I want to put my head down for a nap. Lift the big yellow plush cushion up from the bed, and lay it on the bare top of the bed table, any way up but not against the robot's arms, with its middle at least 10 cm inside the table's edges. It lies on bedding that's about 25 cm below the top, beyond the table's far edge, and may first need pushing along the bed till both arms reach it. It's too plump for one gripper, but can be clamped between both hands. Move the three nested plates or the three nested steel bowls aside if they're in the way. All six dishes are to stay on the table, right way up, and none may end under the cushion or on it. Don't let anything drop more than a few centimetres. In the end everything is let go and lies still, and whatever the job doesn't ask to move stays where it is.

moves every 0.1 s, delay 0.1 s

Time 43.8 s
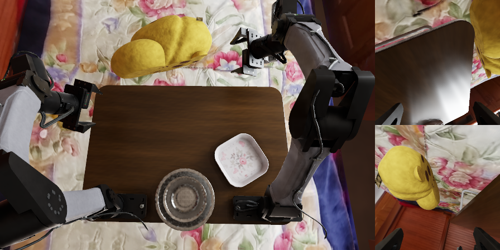C574 R537665356444580521502527404092 L429660310530592524527467591092

R523522521495501504500 L515496554516508512500
R521528518494501504500 L515494556517508512500
R519533514494501504500 L515492558517508512500
R517535510494501504500 L514490560518508511500
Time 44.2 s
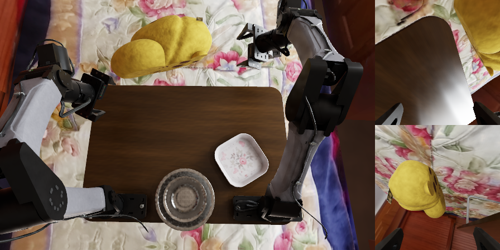C574 R544674366445581521498524403092 L437664321524593528543464583092

R514539506494500504500 L515488562519509511500
R512540504494500504500 L516487562520509511500
R511541502495500504500 L518487562520510511500
R510542500495500504500 L519486562520512512500
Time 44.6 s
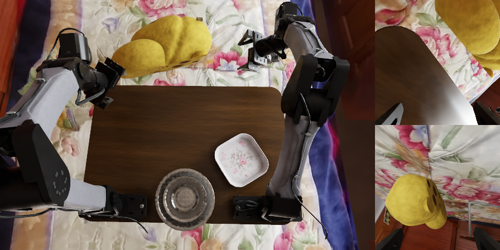C574 R547686368445581518496519402092 L442666332520592533553462575092

R509543500496500504500 L520486563520512512500
R509542503498500504500 L521485562521513512500
R508543504499500504500 L522485562521513511500
R509543504499501504500 L522484562521513511500
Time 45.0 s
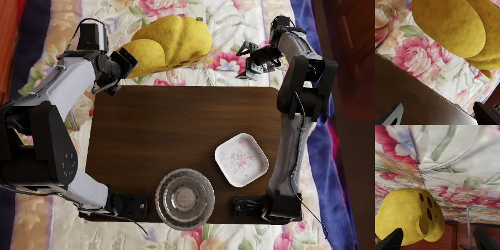C574 R548701367444582512495512401092 L448669343516591539566461564092

R509543504499501504500 L523483563521513511500
R509541504499501503500 L525483563521514511500
R509539503499501503500 L527483564521514511500
R508535502499501503500 L526483561521513511500
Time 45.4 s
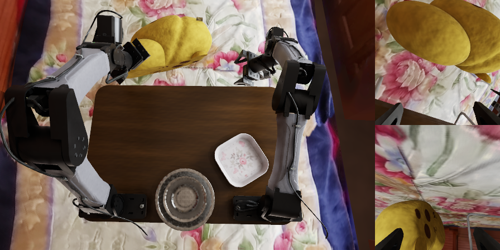C574 R549716368444582510495509401092 L454671355513588545578462551092

R507522501499501503500 L526483561521514511500
R507511501500501503500 L527482561521514511500
R507502501500501503500 L527481560521513510500
R507500502501501503500 L529481559521514510500
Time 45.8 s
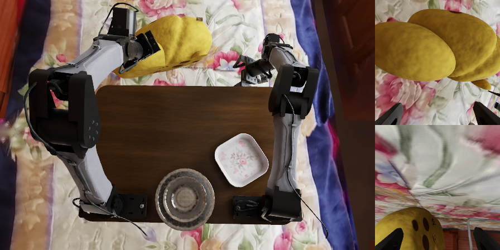C574 R549723367444582509495507400092 L461673368511585552587466536092

R507500502500501503500 L530482559521514510500
R507501500500501503500 L529481558520514509500
R505501498499500503500 L530481558520514509500
R502503494498500503500 L530481555520513509500
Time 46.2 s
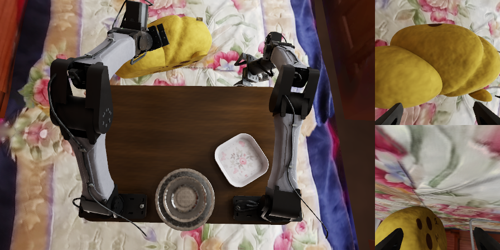C574 R551722370444582512493510401092 L467675380511580558594472520092

R498503494498499502500 L529480551520512508500
R496502494498499502500 L525480543518510507500
R496501495 L523479538516509505500
R497501496 L520478536516507504500
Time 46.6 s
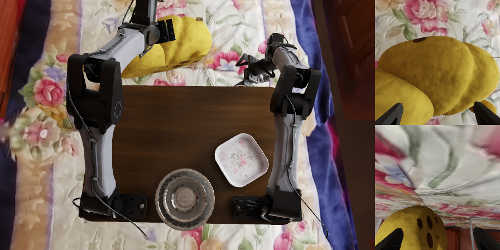C574 R552723369442581512493509401092 L473676390512577563597479507092

R498501496 L520478534515507503500
R498501497 L520480530514506503500
R498502497 L519480528513505502500
R499501497 L519480526513505501500
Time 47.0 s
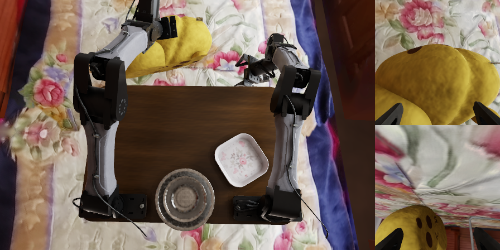C574 R552722369442580511493509401092 L475676395513574566598482501092

R499501498 L518480525512504501500
L518480525512504501500
L518480524512504501500
L517481519511503500500
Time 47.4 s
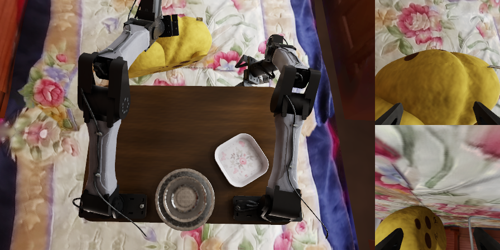C574 R551723368441580511493508401092 L476676398513572568599484497092

L515482516510502500500
L514482516509502499500
L513482516509501499500
L513481516509501499500
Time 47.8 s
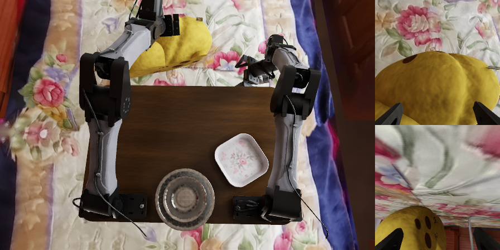C574 R551723368441580511493508401092 L477676399514572568599485496092

L513482514509501499500
L512484512508501499500
L508488510507501499500
L503491508505500499500
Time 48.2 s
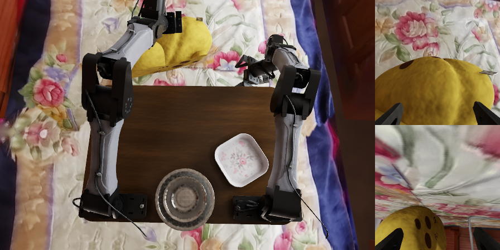C574 R551723368441580511493508401092 L480673401515569571599485494092

L499495505503500499500
L498498503
L498500501
L498501500
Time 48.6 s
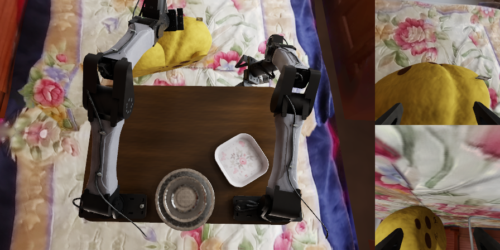C574 R551723368441580511493508401092 L481671403515566574599485493092

L498501500
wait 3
L500509507
L499518515
L498529520
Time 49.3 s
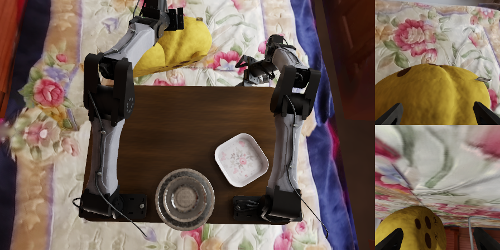C574 R551723368441580511493508401092 L481672404516565575599485493092

L495537519496500499500
L493538507493499500500
L493536494491499501500
L494534483489500501500
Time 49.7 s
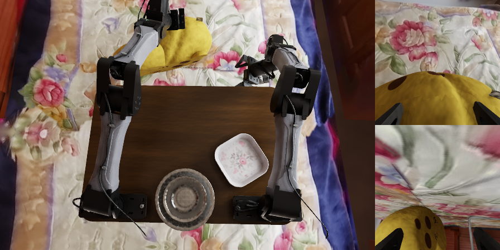C574 R551723368441580511493508401092 L481683411515565575599485493092

L497533481489501501500
L500532471486502503500
L502529462483503504500
L505526450480504507500
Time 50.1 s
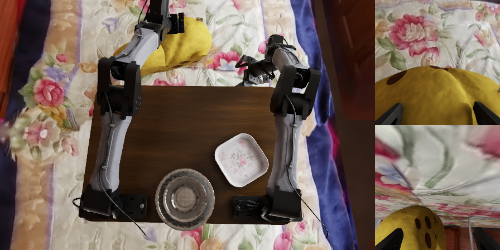C574 R551723368441580511493508401092 L481685410515565574599485493092

L505523438475505510500
L505522433474506512500
L502522429472505514500
L500522429472504514500
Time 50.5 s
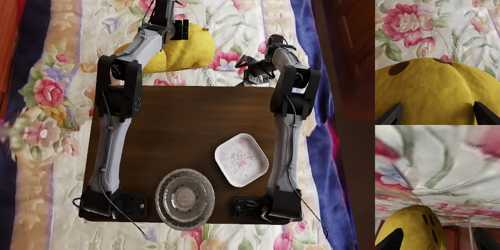C574 R551723368441580511493508401092 L486686401516572567599489488092

L500521429472504515500
L501522428472504516500
L501523427473504517500
L501524426473504517500
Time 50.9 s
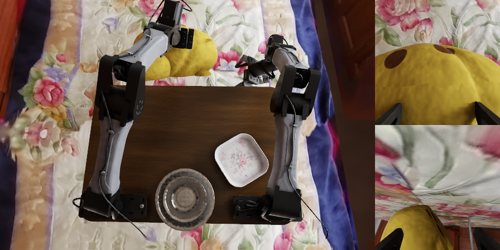C574 R551723368441580511493508401092 L489687390511582556599497485092

L500524426473504517500
L501524426473503517500
L500523425473503517500
L497519431475502515500
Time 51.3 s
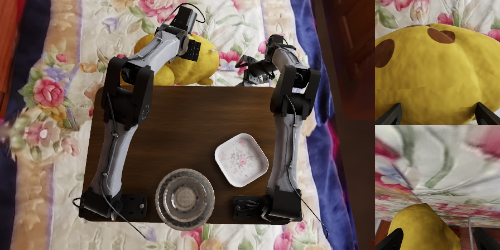C574 R551723368441580511493508401092 L493691378501590544598508480092

L494513440478501513500
L482495458484499509500
L472480471488498508500
L462468479490495505500
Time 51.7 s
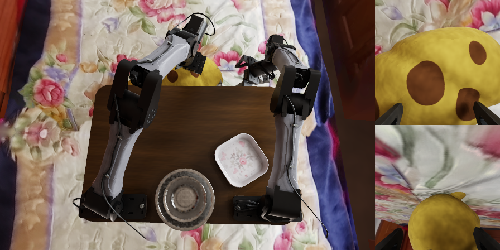C574 R551723368441580511493508401092 L496694366496595531596513474092

L455458485492492502500
L449457488493486498500
L449462488493482495500
L451472482491478492500
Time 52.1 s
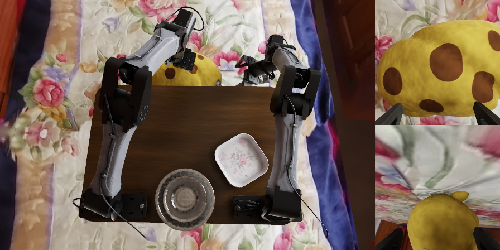C574 R551723368441580511493508401092 L484689367492596527597513482092

L453484475487476490500
L453490471485474489500
L453489472486473488500
L454487472486473487500
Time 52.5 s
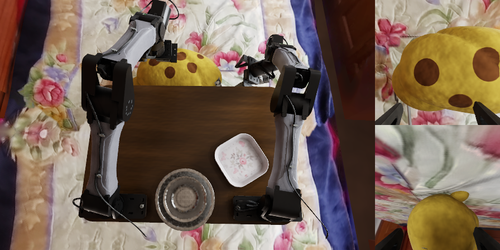C574 R551723368441580511493508401092 L467687369495598521600503506092

L457486471486473487500
L459484472487473486500
L461483473487473486500
L462483474487472486500
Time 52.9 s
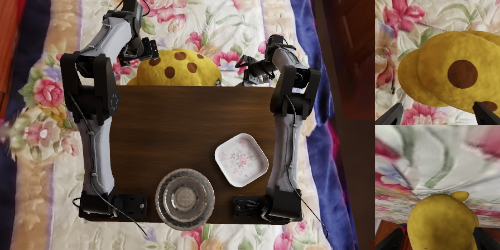C574 R551723368441580511493508401092 L453688367501599515596495528092

L462482475487472486500
L463482478487472486500
L464487477486473485500
L466495474484473484500
